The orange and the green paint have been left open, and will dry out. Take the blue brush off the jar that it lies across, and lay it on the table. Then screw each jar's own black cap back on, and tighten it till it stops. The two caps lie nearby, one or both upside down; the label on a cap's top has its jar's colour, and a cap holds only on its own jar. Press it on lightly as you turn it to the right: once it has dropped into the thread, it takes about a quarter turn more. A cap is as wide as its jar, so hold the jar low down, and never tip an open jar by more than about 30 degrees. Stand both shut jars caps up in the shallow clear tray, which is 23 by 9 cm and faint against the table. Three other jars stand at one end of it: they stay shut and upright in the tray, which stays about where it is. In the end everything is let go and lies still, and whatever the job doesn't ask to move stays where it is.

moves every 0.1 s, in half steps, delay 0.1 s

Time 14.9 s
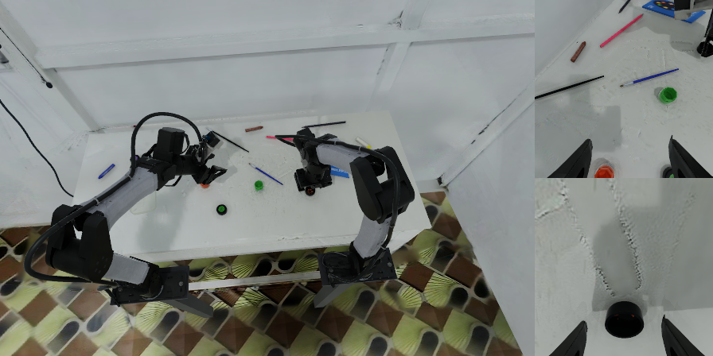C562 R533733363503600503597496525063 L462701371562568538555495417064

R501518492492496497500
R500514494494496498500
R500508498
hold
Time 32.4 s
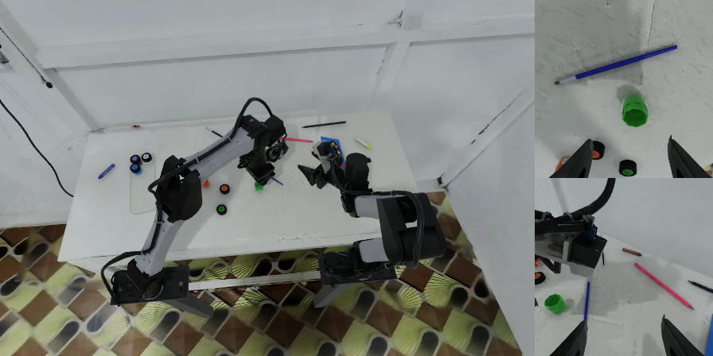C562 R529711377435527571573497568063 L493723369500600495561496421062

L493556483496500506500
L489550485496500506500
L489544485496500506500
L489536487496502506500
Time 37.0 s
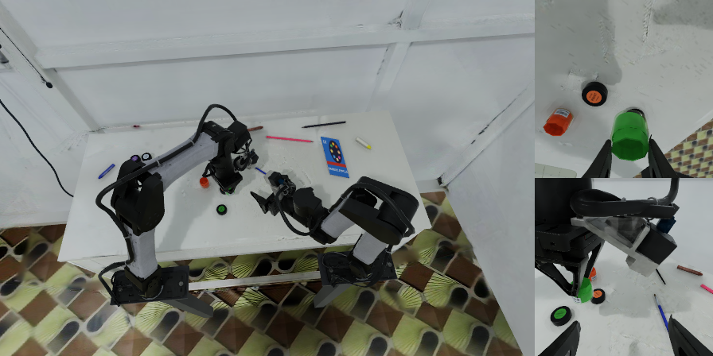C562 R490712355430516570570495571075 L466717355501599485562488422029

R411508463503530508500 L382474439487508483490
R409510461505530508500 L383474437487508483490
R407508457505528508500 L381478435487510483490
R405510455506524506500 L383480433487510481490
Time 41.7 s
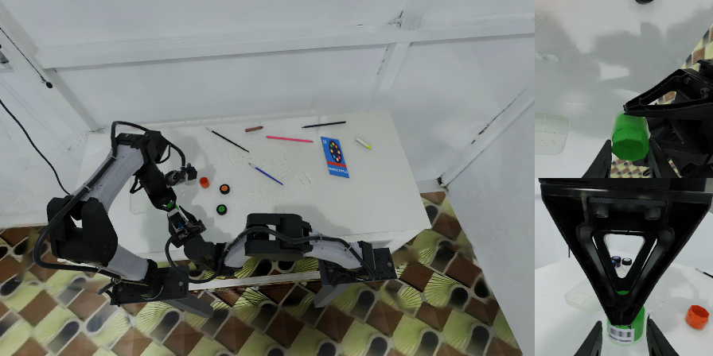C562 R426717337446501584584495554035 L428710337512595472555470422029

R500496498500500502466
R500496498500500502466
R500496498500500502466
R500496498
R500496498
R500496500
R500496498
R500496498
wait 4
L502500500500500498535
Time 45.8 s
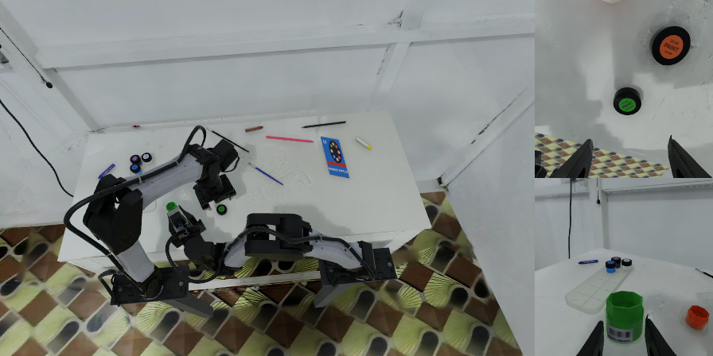C562 R426717337446500584584496554034 L459723351509599496588494548063

L490508503503500508500
L494504502
hold
hold
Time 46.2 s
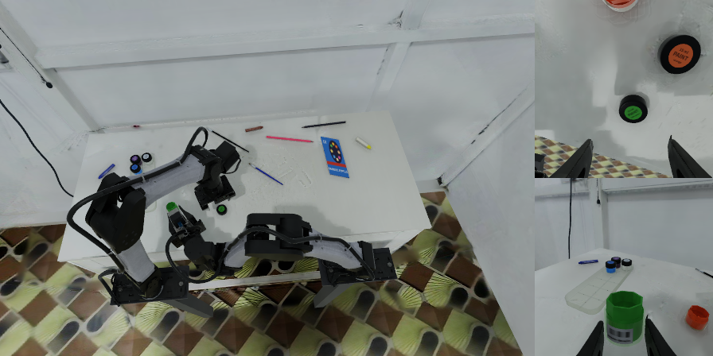C562 R426717337446500584584496554034 L457725351505600497588497548063

hold
hold
L502508498
L502516500
L502528498
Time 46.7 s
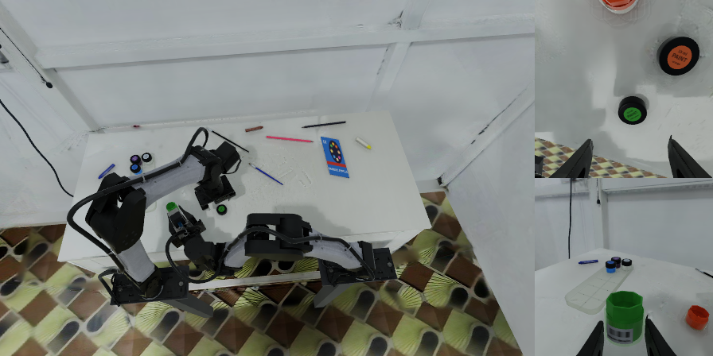C562 R426717337446500584584496554034 L458725352505600498588497548063

L502538498
L502544496
L500544496
L500536496
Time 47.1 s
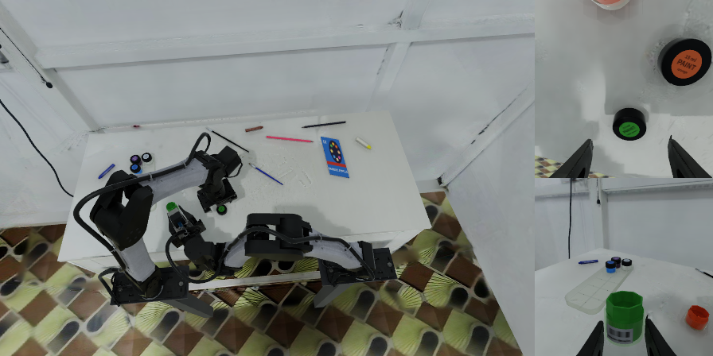C562 R426717337446500584584496554034 L458732352505600499588496548063

L500530496
L502520496
L500516496
L500508498
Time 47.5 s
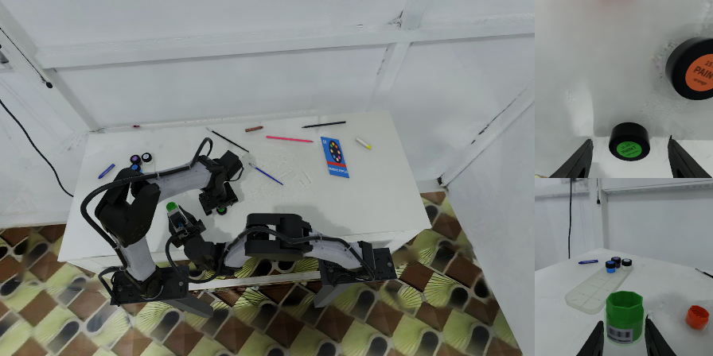C562 R426717337446500584584496554034 L458737352505600498588497548063

L500504498
hold
hold
L500502500498500500491
L500502500498500500491
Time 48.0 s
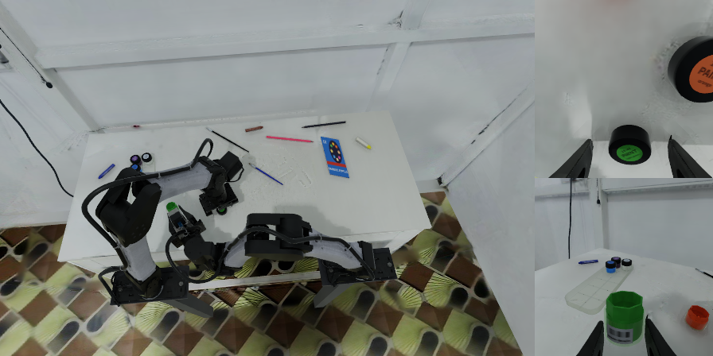C562 R426717337446500584584496554034 L458737351505600498588497548061

L502500500498500500482
L502498500500500498482
L502498500500500498482
L502498500500500498482
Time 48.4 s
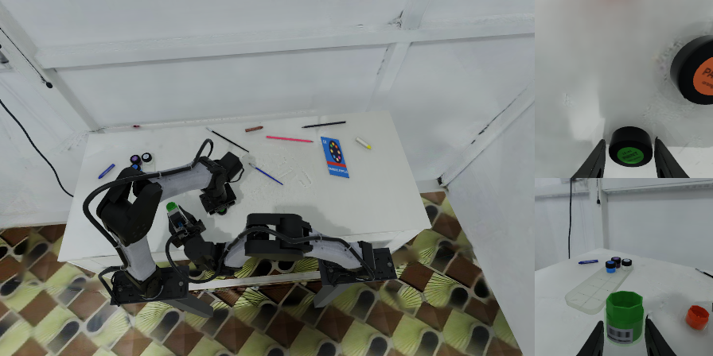C562 R426717337446500584584496554034 L458738351504600497588498548037

L502498500500500498482
L502498500500500498482
L502498500500500498491
L502498500500500498491
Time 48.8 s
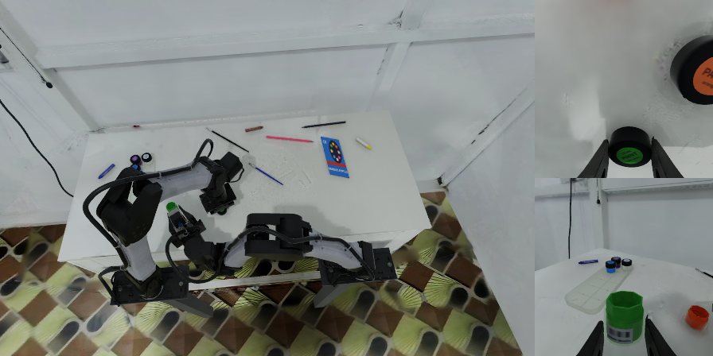C562 R426717337446500584584496554034 L458738351504600497588498548034

L502498500500500498491
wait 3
L500472500
L500446500
L493418508500488498490
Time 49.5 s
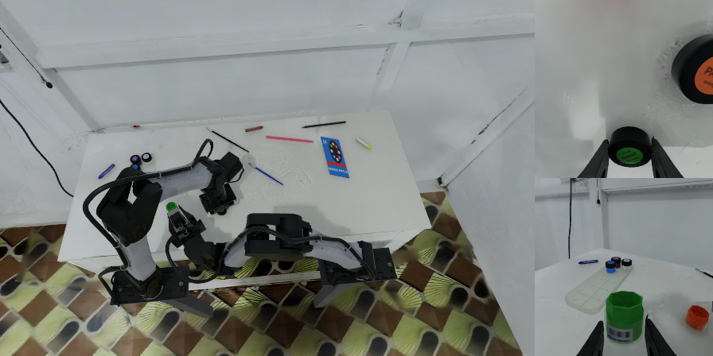C562 R426717337446500584584496554034 L457737350503600496588500548034

L496394526504476494490
L492400531507458492490
L479416533502444494490
L470432526498436496490
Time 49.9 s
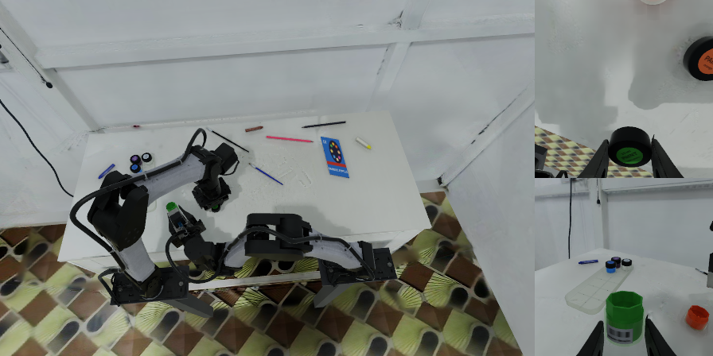C562 R426717337446500584584496554034 L453726350502600492582503558034

L466436525498430496490
L466434523498430496490
L466432523500428496490
L468432524500428498490
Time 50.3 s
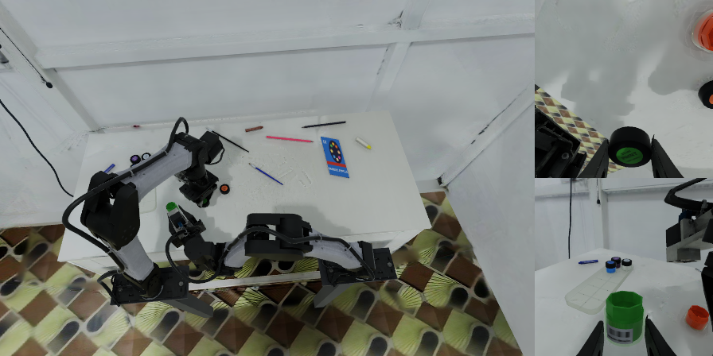C562 R426717337446500584584496554034 L443718351504599486554510584034

L466434523498428498490
L466436521498428498490
L463438517498430498490
L460444505498430498490
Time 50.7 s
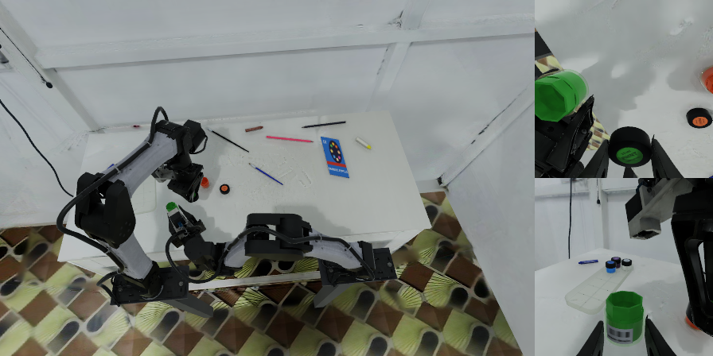C562 R426717337446500584584496554034 L435712351507598483525515596034

L456448497498430498490
L449458480498428500490
L444468468496428500490
L451482458492440501490
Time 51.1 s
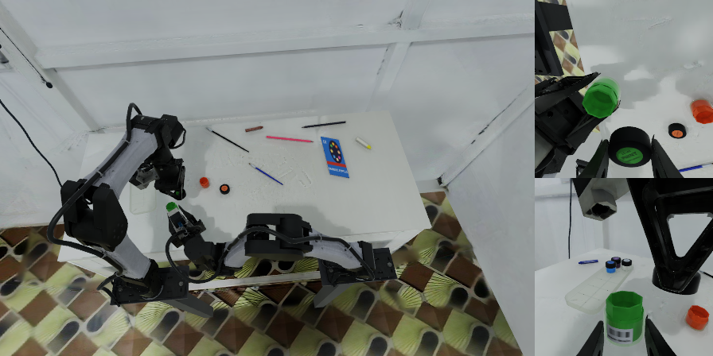C562 R426717337446500584584496554034 L426706348512598484490518598034

L461490459490450501490
L480496474494470500490
L491494483496482500490
L499494490498490500490
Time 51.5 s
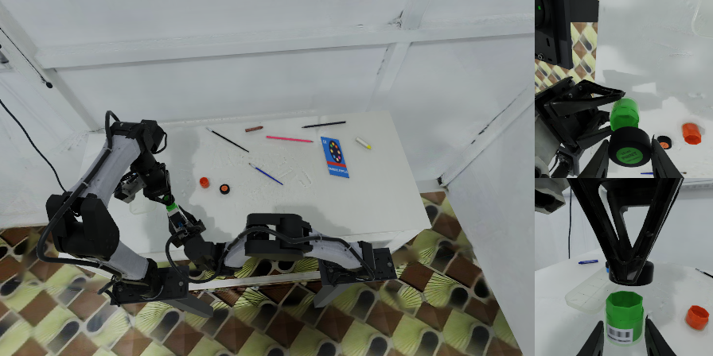C562 R426717337446500584584496554034 L419705343515597484468520593034

L499494492498494500490
L499494492
L499494492
L498494494
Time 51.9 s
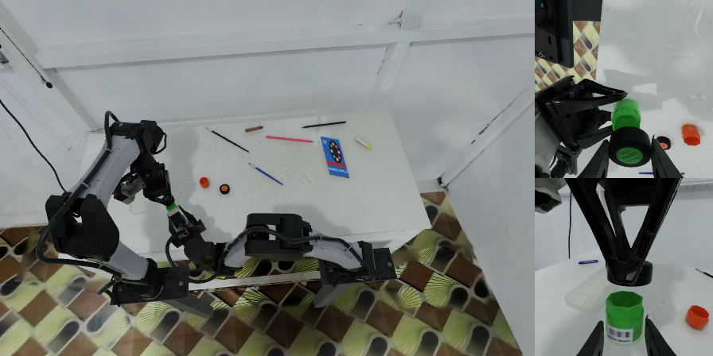C562 R426717337446500584584496554034 L419704342516597483466521592034

L498496496
hold
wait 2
L500504498
L498508496
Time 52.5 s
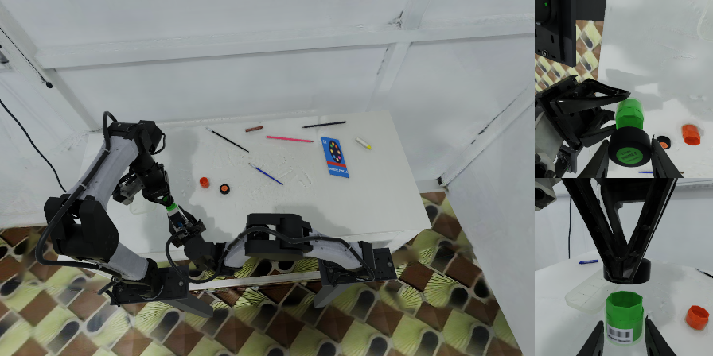C562 R426717337446500584584496554034 L419704341516597483465521591034

L500514496
L502518500
L504520502
L504520500
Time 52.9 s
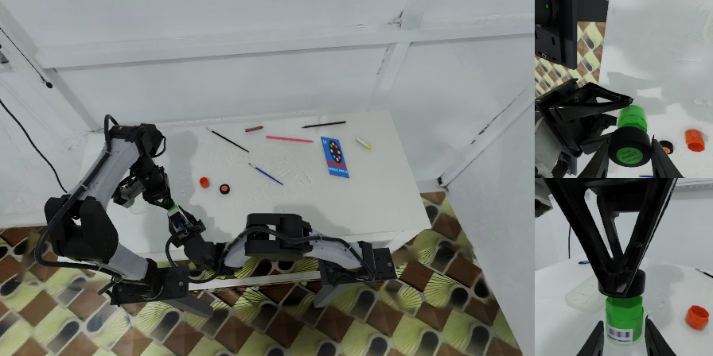C562 R426717337446500584584496554034 L419706340516597482465522591034

L506520500
L506518500
L504516498
L502516498
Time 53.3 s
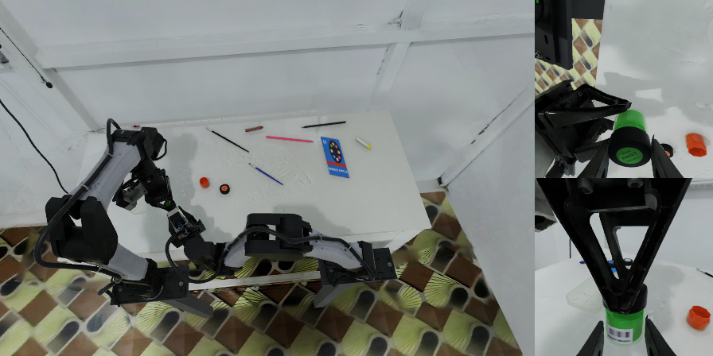C562 R426717337446500584584495554034 L419709340517597483464522591034

L502516498
L502520498
L502520496
R500494502 L502516496
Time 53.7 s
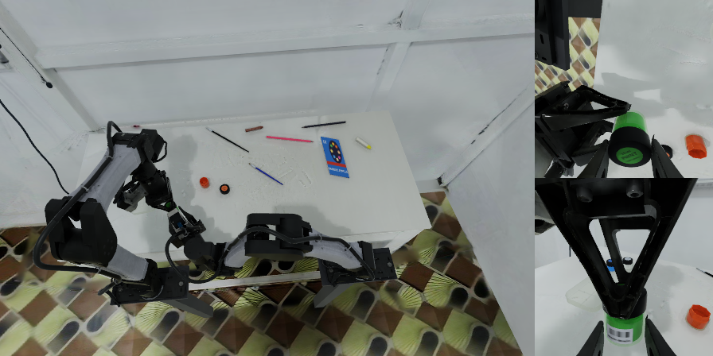C562 R426718337446501584584494554034 L419710340517597485464521591034

R500494502 L502514498502532496490
R498492502 L502514498507562490490
R498492500 L500514498511588485490
R498494500 L500514498514602481490
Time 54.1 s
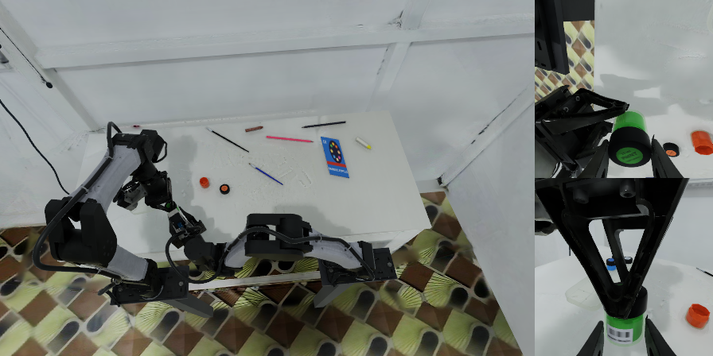C562 R426718336446501584584494554034 L420711340519597485481519596034

R498494502 L500514498514610481490
R498494502 L500514498514614481490
R498496500 L500514498516614481490
L500514498516614479490
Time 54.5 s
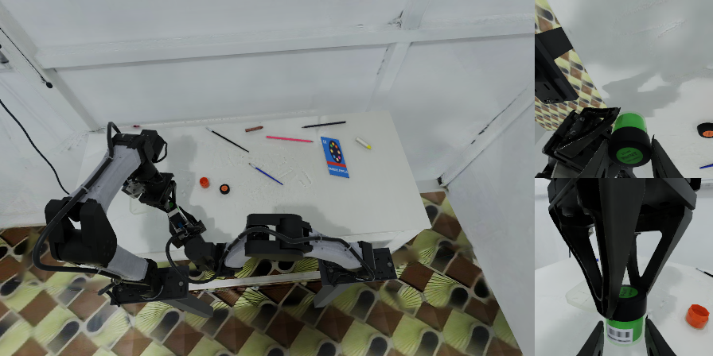C562 R426717336446500584584495554034 L421711342522596483524511596034

L500512500516614479490
L500510500516616481490
L498510500516616481490
L500510500516616481490
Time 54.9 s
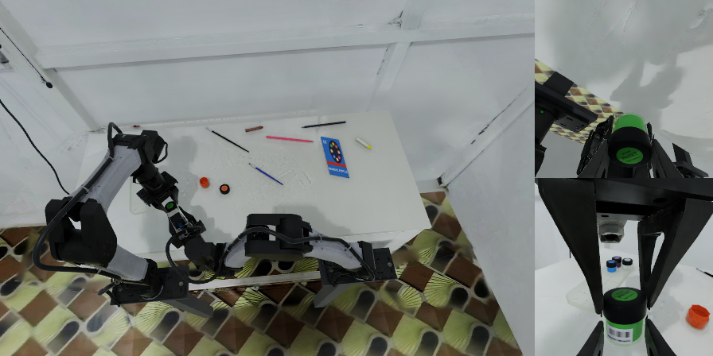C562 R426717336446500584584495554034 L424711342523595480569499573034

L500510500516616479490
L500510500516616479490
L500510500516616479490
L500510502517618481490
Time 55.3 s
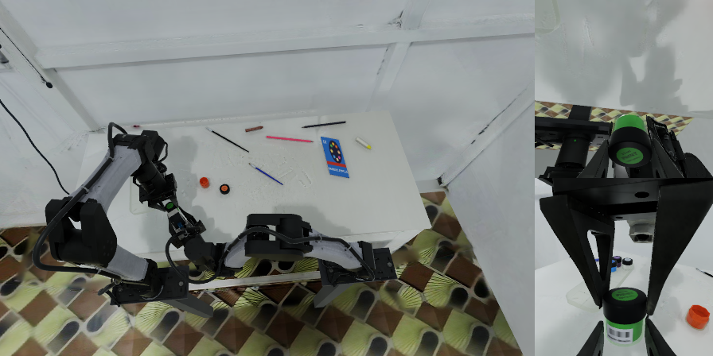C562 R426717336446501584584495554034 L426711342522595477594485530034

L500510502518618479490
L500510500518620479490
L500510500518620479490
L500510500518620479490
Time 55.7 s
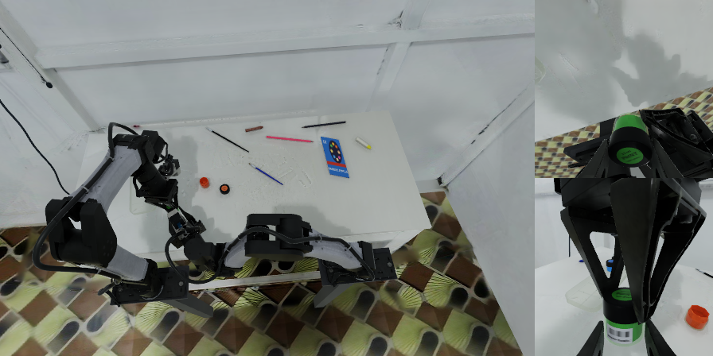C562 R426717336446501584584494554034 L428710341521595475595474481034

L500500500500500500490
R490500497498492506490 L500500500500500500490
R488500497496490506490
R494502500 L504502502
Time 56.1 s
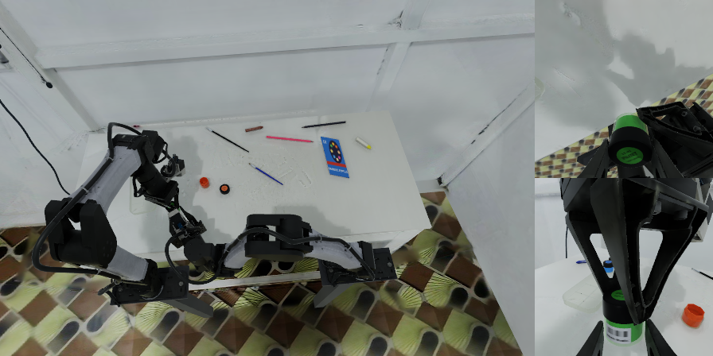C562 R427717336448500585585495552034 L428710340521594475591471469034

R496502502 L506504502
L506504502
L508510503498496498490
L508514501498488500490
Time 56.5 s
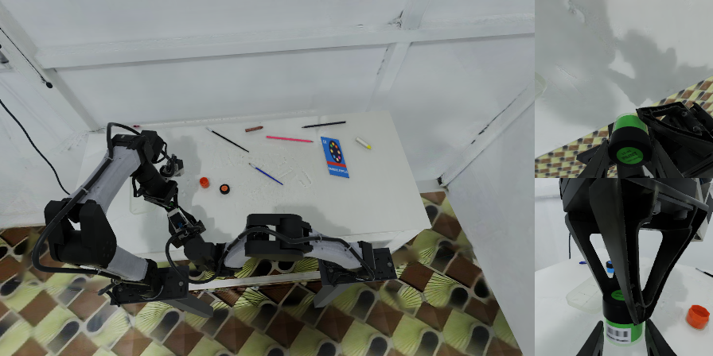C562 R426717336446500584584496554034 L428710340521595475592472471034

L510518497496484502490
L512514497494474502490
R504496504 L512512499492464503490
R506496504 L500500500500500500490
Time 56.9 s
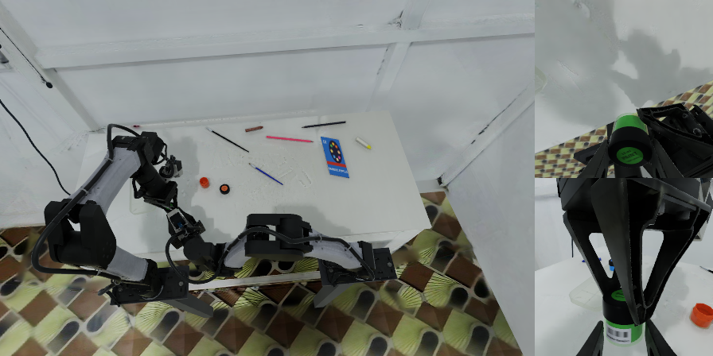C562 R425718336445501583583497555034 L427711340520595475594474477034

R506494504504504498490 L500500500500500500490
R506494504504504498490
R506496504 L502502504
R506498504 L502504504
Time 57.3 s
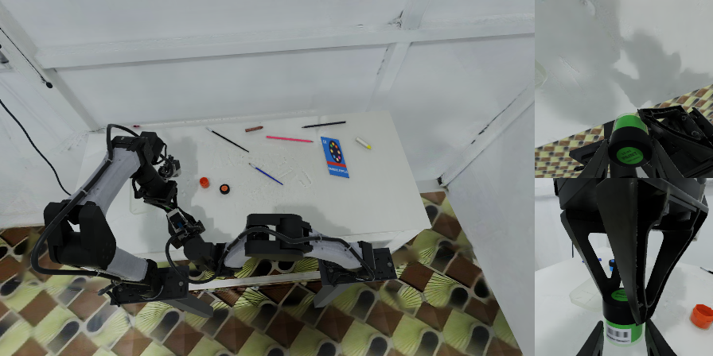C562 R425718336444501583583497556034 L427710340520595476595475480034

R506498502 L502504504
R504500502 L502504502
R504500502 L502504502
R504500502 L502506504
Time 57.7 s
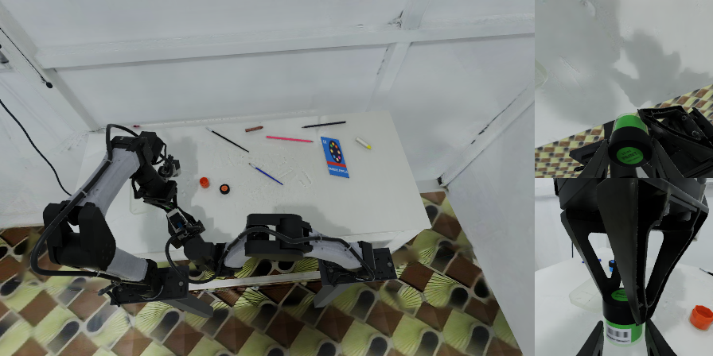C562 R425717336445501583583496555034 L427710340520595477595475480034

R504500502 L502506504
R504502502 L502506504
L504512502500514498490
L504516500502522496490
L502516498502532494490
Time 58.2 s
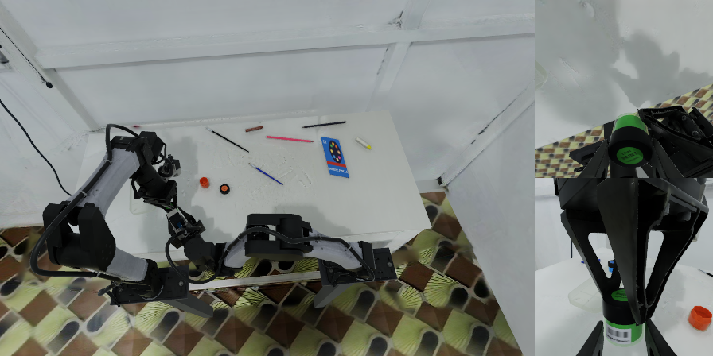C562 R426717336445500584583495555034 L427710340521595477594474479034

L498516496502538496490
L498514496505554492490
L498514496509568491490
R496500498 L500500500500500500490
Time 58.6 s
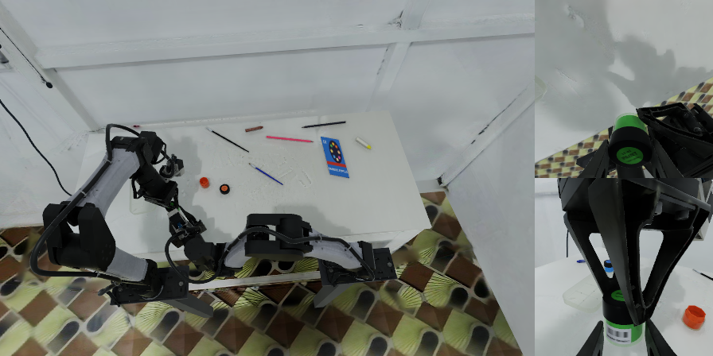C562 R427717337448500585585492552034 L428710341523595478590471469034

R490500495496494506490 L500500500500500500490
R488500493496492506490
R494502496496496504490
R496502496
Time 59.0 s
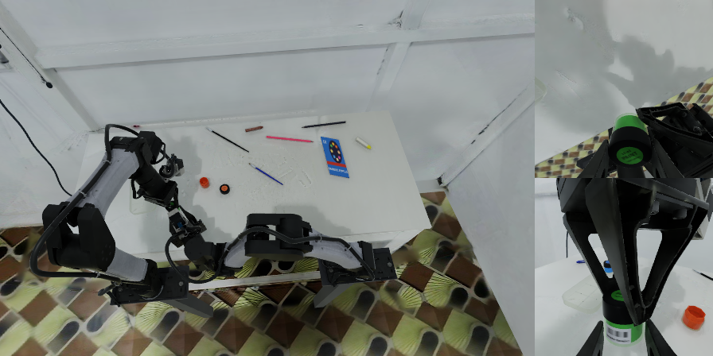C562 R427717337447500585585494553034 L428709341523595478591471469034

R496500498 L504502502502506498490
L504502502502508498490
L504502500500508498490
R498500498498500500540 L504500500500508498490
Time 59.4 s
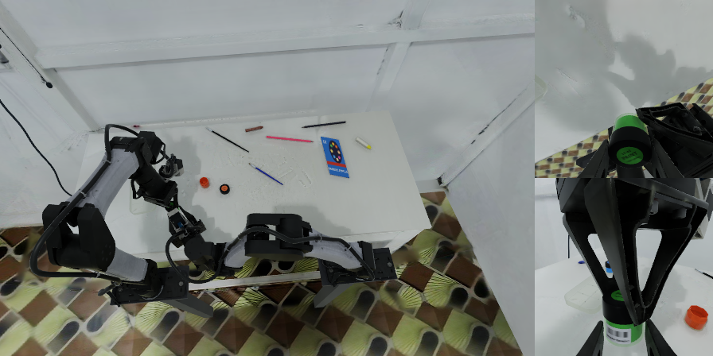C562 R426717337446500584584495554034 L428709340522595478591472470034

R500500496500500500540 L502500502500508498490
R505500492500500498534 L499498508
R509502487505502490500 L495496514
R525504468507502488500 L475492534500492502490
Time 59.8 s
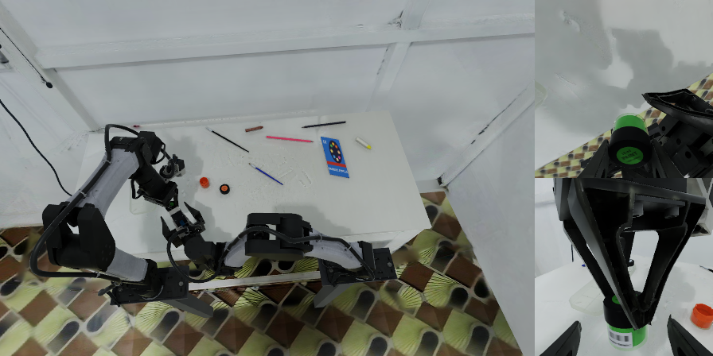C562 R426716337445500584584502555075 L428709340523595478589470464034

R538510449507502487500 L457486557502488504490
R549518440508504481500 L427490585509478513490
R551526432510504479500 L406500597513472519490
R542524453510506479500 L390514598512466525490
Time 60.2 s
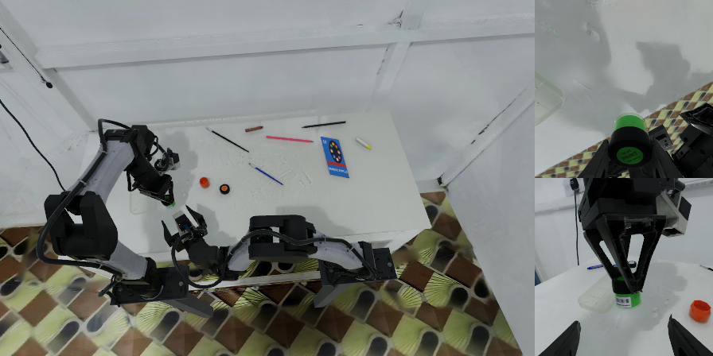C562 R429714329444498583582507556075 L421710349523595479591471469034

R534526479510508477500 L382518599514464529490
R527526492510508477500 L380520597512462531490
R524526496510508477500 L378520597512460531490
R522526496510506477500 L385528589510462531490
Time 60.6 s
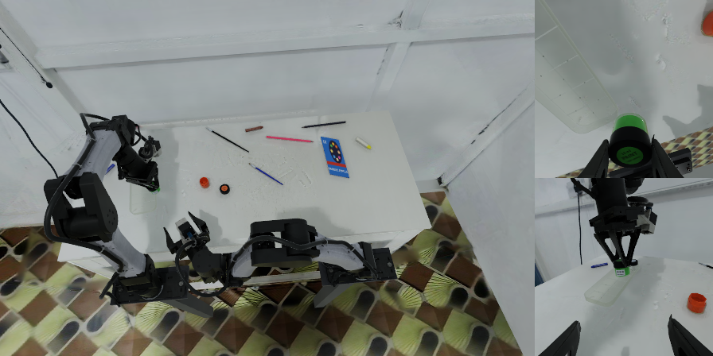C562 R431714327444498583582507556075 L406714362517598488596481479034

R522526496510506477500 L392534578510462529490
R517522493510506479500 L422544552506468523490
R509514493509504483500 L447552532503476516490
R504510494507502487500 L469550514499480512490
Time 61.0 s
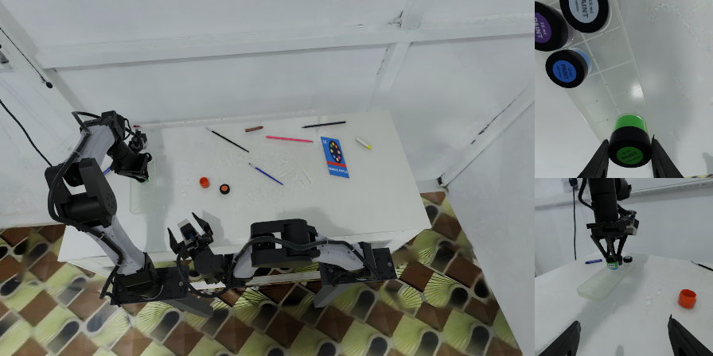C562 R433716327446500584584502554075 L394721374509600496599491489034

R502508498505500490500 L478556498493482508490
R502508500 L481552490491484507490
R500506500 L481544492493484508490
R498504500 L481532492493484508490
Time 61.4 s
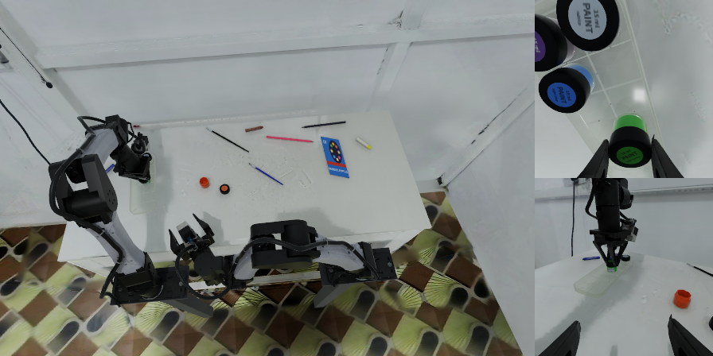C562 R434716327447500585584496553075 L393728375508600497599492490034

L480526494493484508490
L480520496495484508490
L480518494495484508490
L482514495495484508490
